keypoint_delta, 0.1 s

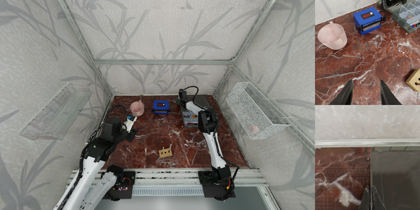R 219 770 701, 0 64 77, 100 0 0, 2. L -147 573 283, 39 64 66, 86 1 -51, 39. Camera 798, -1 77 63, 100 1 0

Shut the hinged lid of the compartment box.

R499476497505479516496479516 L500500500504500498496500503
